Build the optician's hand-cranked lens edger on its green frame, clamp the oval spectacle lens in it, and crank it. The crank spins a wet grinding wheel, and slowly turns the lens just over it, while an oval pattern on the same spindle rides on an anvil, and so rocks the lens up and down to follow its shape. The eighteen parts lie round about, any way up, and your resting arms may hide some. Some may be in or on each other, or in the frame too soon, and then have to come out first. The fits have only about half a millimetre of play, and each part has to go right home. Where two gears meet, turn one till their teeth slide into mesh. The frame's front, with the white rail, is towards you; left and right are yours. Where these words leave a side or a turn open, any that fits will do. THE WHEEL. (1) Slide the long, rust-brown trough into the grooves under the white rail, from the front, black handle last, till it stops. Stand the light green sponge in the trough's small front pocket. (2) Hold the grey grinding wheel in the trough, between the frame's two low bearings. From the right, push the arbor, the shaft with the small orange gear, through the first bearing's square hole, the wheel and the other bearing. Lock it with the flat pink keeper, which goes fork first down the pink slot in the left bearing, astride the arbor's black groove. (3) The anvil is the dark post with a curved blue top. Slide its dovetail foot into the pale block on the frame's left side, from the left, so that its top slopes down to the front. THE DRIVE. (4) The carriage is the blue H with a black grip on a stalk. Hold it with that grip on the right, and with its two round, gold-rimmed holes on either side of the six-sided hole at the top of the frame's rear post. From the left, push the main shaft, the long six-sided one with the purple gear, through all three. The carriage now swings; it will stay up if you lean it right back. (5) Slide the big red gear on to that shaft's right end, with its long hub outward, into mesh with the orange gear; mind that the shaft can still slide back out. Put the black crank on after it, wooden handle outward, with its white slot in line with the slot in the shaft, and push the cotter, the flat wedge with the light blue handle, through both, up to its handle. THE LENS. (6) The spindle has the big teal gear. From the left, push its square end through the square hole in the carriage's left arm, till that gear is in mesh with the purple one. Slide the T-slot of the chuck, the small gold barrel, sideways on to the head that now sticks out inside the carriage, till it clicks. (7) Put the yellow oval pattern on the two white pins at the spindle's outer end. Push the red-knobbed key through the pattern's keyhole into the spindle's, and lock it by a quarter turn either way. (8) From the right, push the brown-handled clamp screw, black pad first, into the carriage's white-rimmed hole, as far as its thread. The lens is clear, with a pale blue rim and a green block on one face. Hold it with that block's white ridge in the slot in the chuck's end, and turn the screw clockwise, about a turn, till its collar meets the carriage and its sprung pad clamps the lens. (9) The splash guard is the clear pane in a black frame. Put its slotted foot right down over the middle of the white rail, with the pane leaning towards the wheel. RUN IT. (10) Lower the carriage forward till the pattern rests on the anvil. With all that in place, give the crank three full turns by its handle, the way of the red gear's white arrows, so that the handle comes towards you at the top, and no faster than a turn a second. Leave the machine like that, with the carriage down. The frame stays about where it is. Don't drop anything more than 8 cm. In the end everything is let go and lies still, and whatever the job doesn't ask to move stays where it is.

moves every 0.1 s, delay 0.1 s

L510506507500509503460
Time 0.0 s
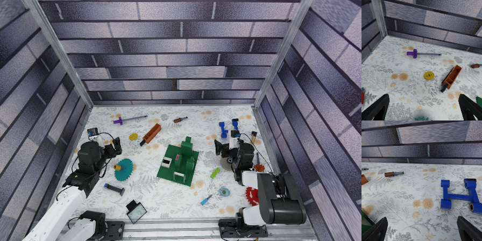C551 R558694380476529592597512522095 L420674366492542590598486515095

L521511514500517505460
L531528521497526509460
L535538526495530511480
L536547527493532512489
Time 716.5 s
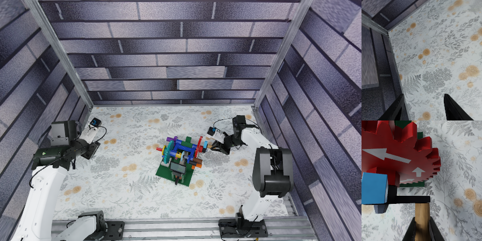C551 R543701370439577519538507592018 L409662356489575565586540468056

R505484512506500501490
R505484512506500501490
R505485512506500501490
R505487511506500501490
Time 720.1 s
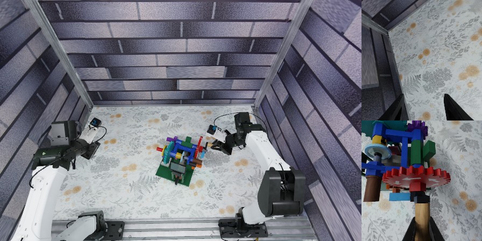C551 R540685362440576525538499593018 L409662356489575565586540468056

R489511476497500501490
R489514476495500501490
R489517476493499501490
R489520475492499501490
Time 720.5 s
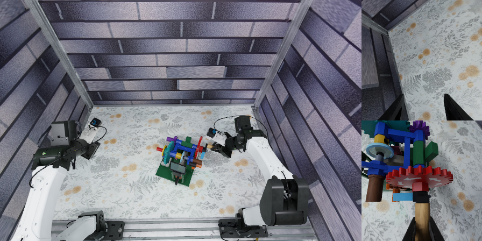C551 R540686360441575530538493592018 L409662356489575565586540468056

R488523474490499501490
R487526473489499502490
R487529472487499502490
R486532471486499502490
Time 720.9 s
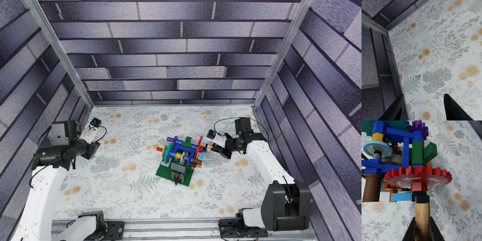C551 R540686360442573535539487591018 L409662356489575565586540468056

R486535469484498502490
R485538469483498502490
R485541468482497502490
R485544467481497502490
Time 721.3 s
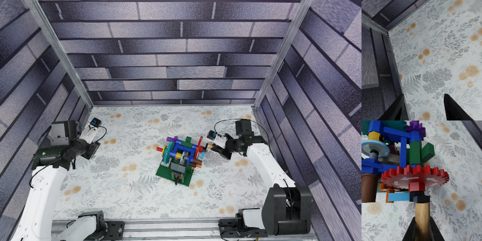C551 R540686361442572539540483590018 L409662356489575565586540468056

R484547467480497503490
R484550467479497503490
R484553467477497503490
R484556465476496503490
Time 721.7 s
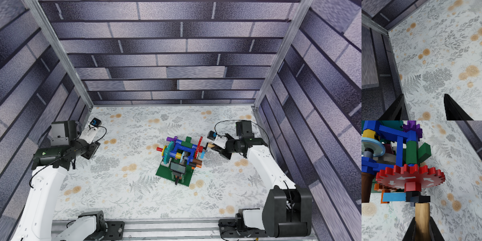C551 R541687363443570543540478589018 L409662356489575565586540468056

R483557464475496503490
R484558464474496504490
R484560463473496504490
R482558460472496505490
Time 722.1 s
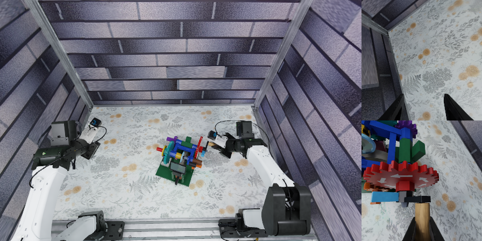C551 R542689367444569546540474588018 L409662356489575565586540468056

R479554453471496505490
R477549446470495506490
R476545444469495507490
R476545443469495507490
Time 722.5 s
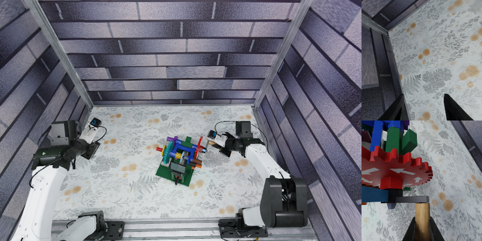C551 R543692369446569547541472587018 L409662356489575565586540468056

R476545443469495507490
R476545443469495507490
R476545443469495507490
R476545443469495507490
R476545443468495507490
R476545443468495507490
R476545443468495507490
R476545443468495507490
R500500500500500500490
hold
R498503497
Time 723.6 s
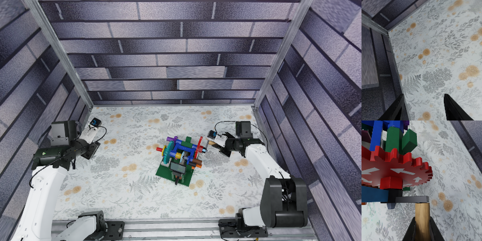C551 R543691369446569548540472587018 L409662356489575565586540468056

R496504496
R496504496
R496502494497500501490
R495500492496500501490
R495499491496500501490
R494497489496500501490
